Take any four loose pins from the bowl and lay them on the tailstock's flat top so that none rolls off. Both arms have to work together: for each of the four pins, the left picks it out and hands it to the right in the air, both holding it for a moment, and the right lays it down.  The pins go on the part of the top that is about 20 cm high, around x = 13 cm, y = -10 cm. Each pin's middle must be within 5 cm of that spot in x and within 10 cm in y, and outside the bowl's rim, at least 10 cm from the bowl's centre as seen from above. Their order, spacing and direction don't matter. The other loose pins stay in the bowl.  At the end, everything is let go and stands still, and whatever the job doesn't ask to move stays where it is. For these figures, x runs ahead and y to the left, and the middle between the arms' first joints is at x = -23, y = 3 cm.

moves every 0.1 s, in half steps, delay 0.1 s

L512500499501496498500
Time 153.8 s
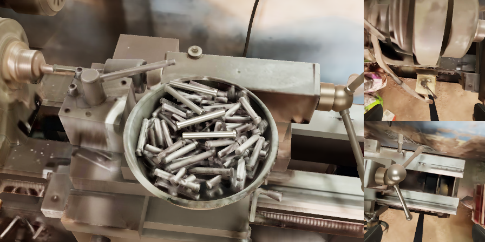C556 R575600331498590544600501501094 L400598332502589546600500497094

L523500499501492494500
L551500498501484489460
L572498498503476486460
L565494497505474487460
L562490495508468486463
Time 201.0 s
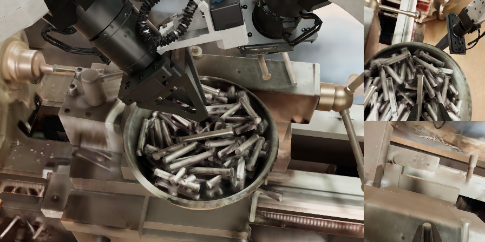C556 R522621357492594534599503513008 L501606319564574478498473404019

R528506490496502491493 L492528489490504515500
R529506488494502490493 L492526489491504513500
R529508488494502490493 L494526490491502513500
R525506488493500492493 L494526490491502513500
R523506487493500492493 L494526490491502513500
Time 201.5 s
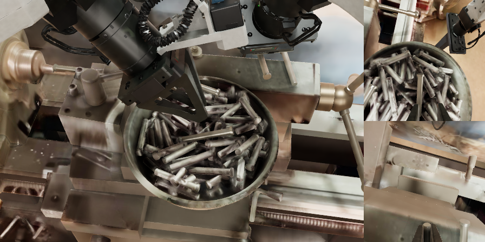C556 R522621357493594534599502513008 L501606319563574478498473404019

R521506486495500493493 L493526487489502512500
R521506486495500493493 L493526487488502514500
R521506486493500492493 L493526487488502514500
R520502488495500493493 L493526487488502514500
R520502488495500493493 L492524489491502513500
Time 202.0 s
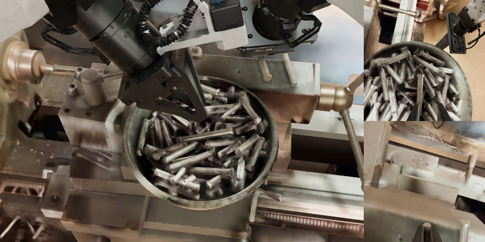C556 R522621357493594534599502514008 L500606319563574478498473404019

R520500488495500493493 L494524490491502513500
R520502488495502493493 L494522490492502511500
R520502488495502493493 L494518490493502510500
R520502488495502493493 L494516490493502510500
R522502489494502494493 L494516490493502510500
R522502489494502494493 L494516490493502510500
R518502487494500494493 L493516492493502510500
R518502487494500494493 L495516493493502508500
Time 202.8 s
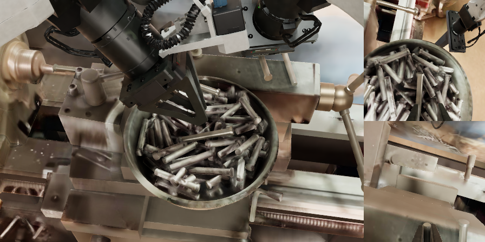C556 R522621357494594534599502514008 L500608319562575476499471404019

R518502487494500494493 L495514493493502508500
R518502487494500494493 L495510493494502506500
R518502487496500495493 L495510493496502507500
R516500488496502495493 L497510494497502505500
R512500491 L497508494497502505500
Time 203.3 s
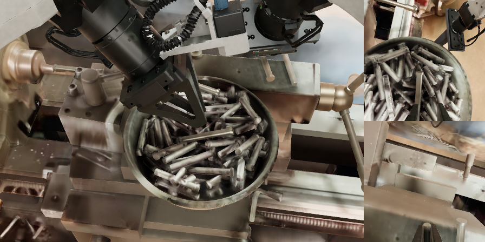C556 R523622357495594533599501514008 L500608319561576476499470405019

R508500489 L496508495497502505500
R507498490 L496508495497502505500
R507498492 L496508495497502505500
R507500492 L495514493494502506500
R506504494 L495518493494502506500
R506504494 L495522493492502507500
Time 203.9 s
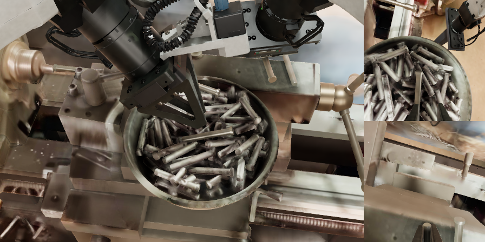C556 R524622357496594533599500514008 L500609318560576475499470405019

R505506496 L495528493492500507500
R505506496 L495532493491500509500
R504506497 L495532493491500509500
R504504497498500499517 L497530494491500509500
R504502497500500500517 L497536494488500509500
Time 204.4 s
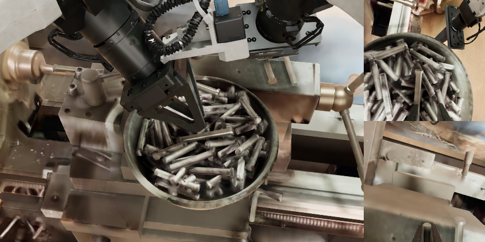C556 R524623356496595532599500514010 L500610318559576474499468405019

R503502499500500500513 L498540492488500509500
R503502499 L496536491488500509500
L497534494489500508500
L500534496491500509500
L499534497491500509500
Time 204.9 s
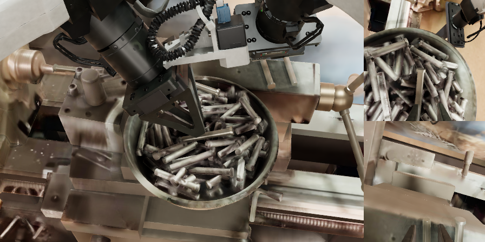C556 R524623356496595532599500514023 L500613318557577472500466406019

R503498499 L499536497489500508495
R503494499 L499536497489500508495
R502486501 L499534497491500509500
R500480500 L499534497491500509500
R500478500 L497530496492500507500
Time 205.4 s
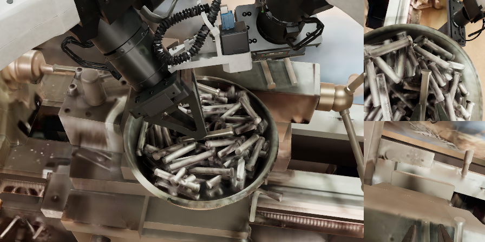C556 R524623356496595531599499514023 L500616319556577470501464407014

R500472500 L497528496492500507500
R501472498 L497528496492500507500
R501476498 L497528496492500507500
R501480498 L497530496492500507500
R501480498 L497530496492500507500
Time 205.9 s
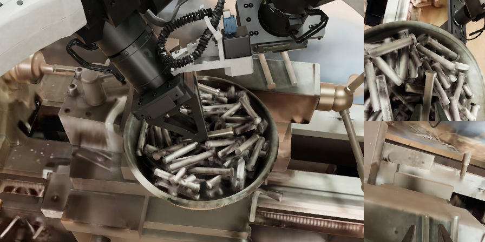C556 R524619356495594533599500514023 L501618319555578469501463407014

R501484498 L499532497492500507500
R501488498 L499536497491500509500
R501492498495500497500 L498538499491500509500
R500494500495500497500 L497538501491498509500
R500500500500500500500 L500500500500500500500
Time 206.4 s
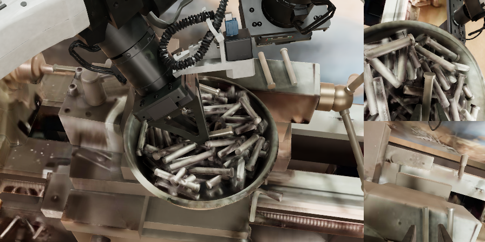C556 R524614356495594535599501514023 L501618318555578468501462408014

R500500500
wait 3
R499498502501502503500 L502504501
R499498502502502505500 L501508503
R499498502501506514500 L501508503
R496498503503510524500 L502508501
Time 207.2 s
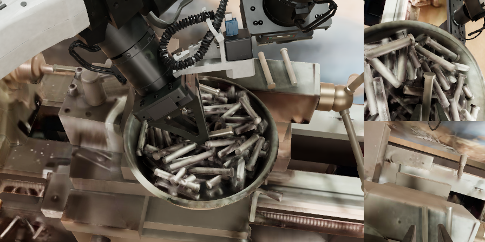C556 R525615356495594534599500513023 L501618318555578468501462408014

R491494500505514532532 L500508500499500502491
R482484499506516540532 L500508500499500502491
R473478499508518545517 L500510500499500502491
R469476499508518548500 L500510500499500502492
R464476494507518547500 L498504499499500502492
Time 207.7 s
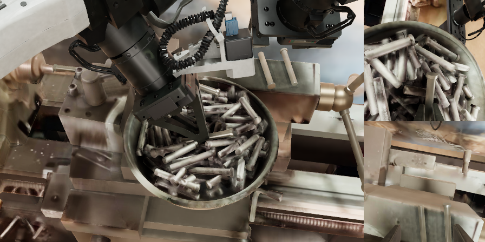C556 R526615355484592536599516503055 L501618318555578468500462407008

R461472493507518547500 L497498496499500502492
R456468490508518548500 L494482494497498501492
R455466487508518548500 L492468493
R452460483507518549500 L490456493491488500493
R448456483507518549500 L485454490482478499493
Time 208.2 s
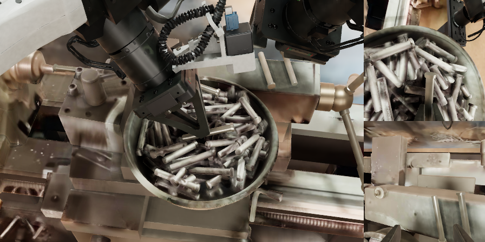C556 R523613351470586541593536492055 L501614319556577471500464407007

R445456480507518549500 L483464493472464501493
R442456478506516548500 L485462494467456498493
R440454477506514548500 L483456502465450493493
R442452478507516549500 L488448509465448488493
R439452474507514549500 L492444519467446485493
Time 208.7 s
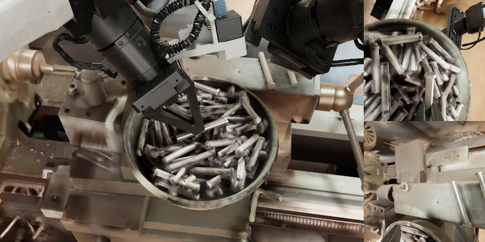C556 R518608347459578548582554482055 L499613319558576471521452415007

R441450475507514549500 L496444520468446483493
R442448478507514547500 L498444521468446483493
R445450480506514544500 L497442523471446482493
R449454481506510535500 L497440523471448482493
R455456483505508528500 L497442523471448482493
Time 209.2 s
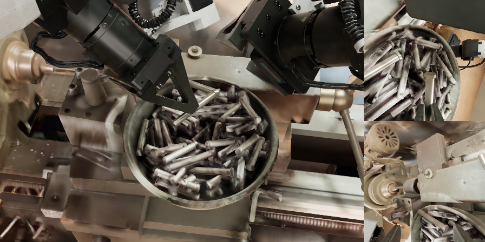C556 R510603340448567554567571477055 L497610324567571479545438436007

R464462487505506521500 L498442521471448482493
R469468490506504514500 L496446520471448482493
R469474495505504512500 L498448517474448481493
R466476495506502510500 L498450517475450482493
R466480500508502511500 L499454515483460484493
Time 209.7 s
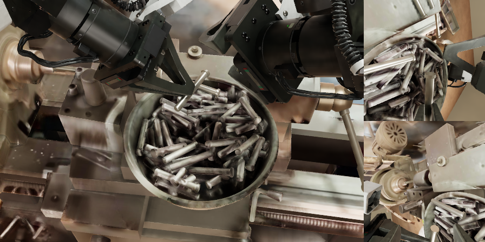C556 R505600336445564554562574475055 L496606327575565489560426469007

R468484505508502511500 L499458515491470486493
R470488509509502509500 L497466514497478489493
R472494510507502508500 L494472511501486489493
R472502510503502506500 L493472508505490491493
R472504510503502506500 L492472507507492492493
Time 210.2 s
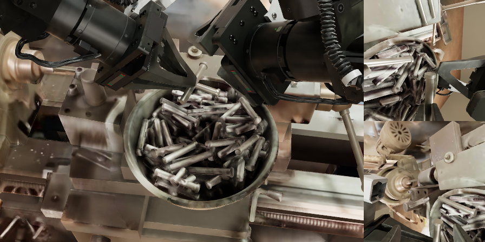C556 R502599336445562556561576477055 L497604328577563493561423482007

R472506510503502506500 L492470507509494491493
R472508510502502505500 L492470507509494491493
R475506512502500505500 L492470507511494492493
R478504511502500505500 L492470507511494492493
R481502510502500505500 L492470507511494492493
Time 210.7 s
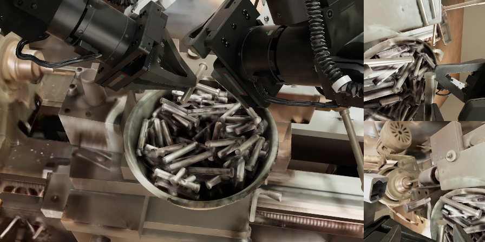C556 R500600336445561556561576477055 L497604328577563493561423483007

R482500508502500505500 L493470505511494492493
R482502508502500505500 L493470505509494491493
R482502508502500505500 L494472506508496493493
R482500508502500505500 L494480506507496495493
R482502508502500505500 L496486507506496494493
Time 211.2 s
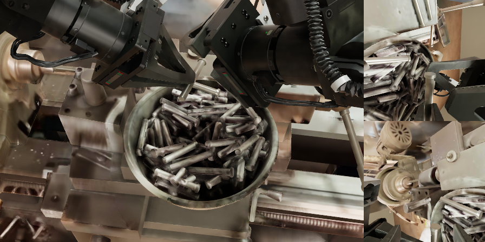C556 R500600336445561556561576477055 L497602328578562495560422482007

R482500508502500505500 L496486507505496496493
R482502508502500505500 L496486507505496496493
R482502508502500505500 L494484506505498496493
R482502508502500505500 L494484506507498495493
R482500508502500505500 L494484506507498495493
R482502508502500505500 L494484506507498495493
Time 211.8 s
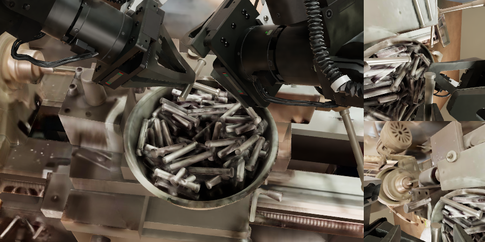C556 R500600336445561557560576477055 L497602328578562495560422482007

R485502508 L494484506507498495493
R486502504 L494484506506498497493
R486502504 L495486504505498496493
R486502504 L498490504
R488502505 L499492502
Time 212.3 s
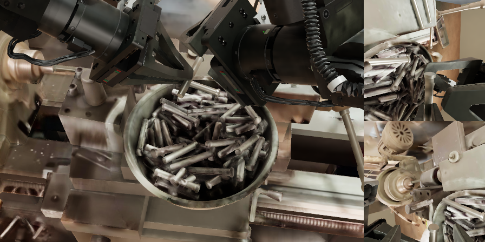C556 R499600337444561557560577477055 L496601329579561496560422481007

R488502505 L499494502
R488502505 L500494500
R488502505 L500494500
R488502505 L500494500
R489502503 L500494500
R493502501 L500494500
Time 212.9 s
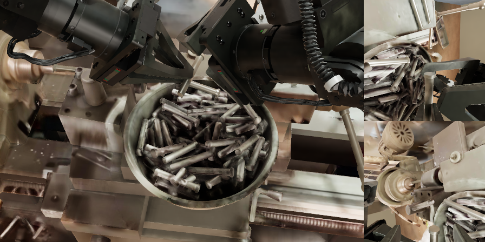C556 R498600337444560557559577477055 L496601329579561497559422481007

L500494500
hold
hold
hold
hold
R501502498500500500460 L500504500
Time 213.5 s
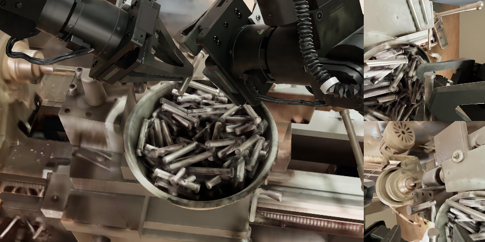C556 R498600338443559557559578477055 L496600329580560497559421481007

R499502497500500500460 L500508500499500502493
R499504497500500500464 L500506500
R497496496501500503483 L503506499
R497494496501498503490 L503506499
R497494496501498503490 L501506498
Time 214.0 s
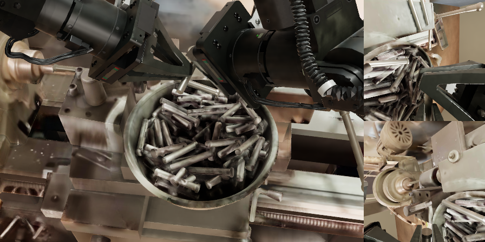C556 R498602337444561557559577476010 L496600329580560498559422481007

R497494496501498503490 L501506498
R497494496 L504506497
R497494496 L501506498
R497494496 L501506498
R497494496 L501506498
R497494496 L501506498
R497494496 L501506498
R499494497 L501506498
R498494499 L501506498497502501514
R498494499 L501506498497502501513
R499494497 L501506498497502501510
R500496496 L505502498
R500496496 L505502498
R500496496 L504502500
R500498496 L503502499
R500498496
R502496496 L496496495
R504494497 L488492493
R509492500 L478486490500502500500
R515488501 L469480486502504501500
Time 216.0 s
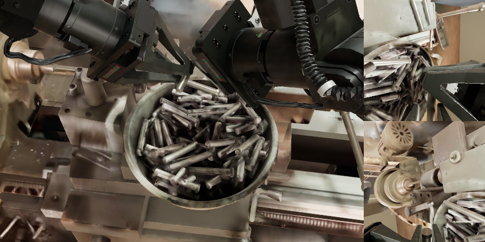C556 R498602338444560557559577476010 L495601330579561498560422481019

R520492509501496494490 L465476477510510507500
R526494512500494487490 L464476469519516515500
R533502520499486472490 L470480463530522521500
R532508524497480460490 L473492462538526527500
R535526532494474449490 L474504456542528532500
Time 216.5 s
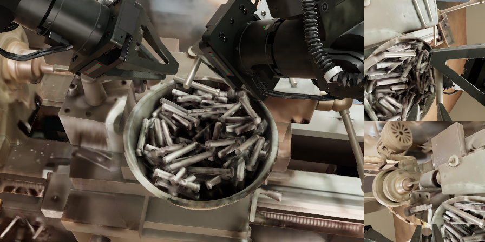C556 R500600340445562556563575479010 L491599328576565499562427471019

R543544530490472442490 L476510451543528534500
R550552529488470441490 L475512450546528534500
R554552527488470439490 L471514453546526534500
R556550528489470440490 L470522454545526535500
R558550527488470439490 L469530456543526539500
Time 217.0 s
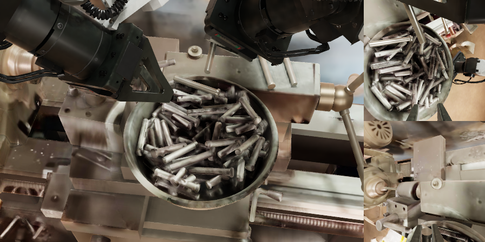C556 R505605349457577547584554488010 L489599319565576505564449443019

R563550527489472437490 L470534463542524541500
R567548527488472434490 L468532467543524542500
R564546521488472434490 L469528474544522540500
R562544515488474434490 L470526479544522540500
R559544504488478439490 L473524490537518536500
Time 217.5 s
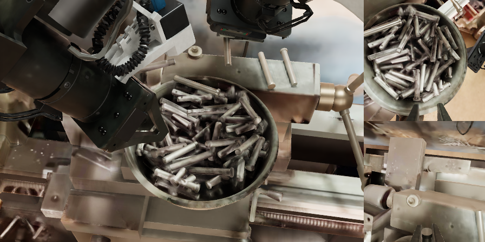C556 R510612357477589539597523505010 L488603310551585517558481421019

R556542498488480446490 L476522498530514532500
R548532494489488458490 L475518505521508525500
R541528492489492469490 L478518504512504520500
R532526492492496477490 L481520501507502517500
R528526490492498482490 L485518499504500514500
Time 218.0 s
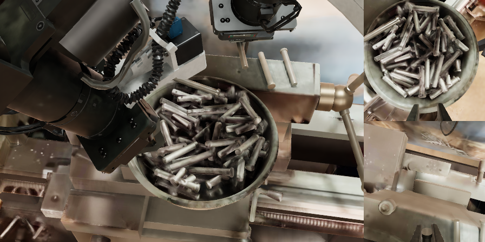C556 R514616359489593536599507512010 L487605310545586524554495416019

R528532490491498484490 L486520497502500513500
R525534491492498485490 L488520498500500513500
R523526494494498486490 L489518499501500512500
R522516498498500487490 L489516499501500512500
R519508499499500490490 L489516499501500512500
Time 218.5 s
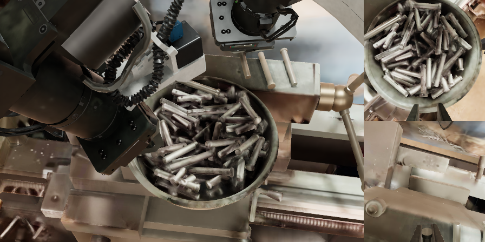C556 R515620357492594533599504512010 L486605310543587524554496416019

R520510497497500489490 L489516499501500512500
R521508495497500489490 L489516499501500512500
R521508495497500489490 L489516499501500512500
R521508495497500489490 L492514498501500510500
R521508495497500489490 L494512499501500507500
